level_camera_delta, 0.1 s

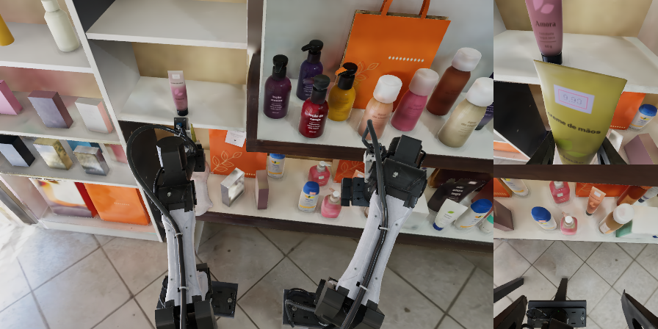R 295 643 448, 8 87 49, 99 -3 -10, 92. L -150 625 608, 3 29 96, 100 -2 -3, 37. Camera 955, 1 76 65, 100 -1 0

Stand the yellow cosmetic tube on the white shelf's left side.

R500500500500500500500 L461431521505505501496
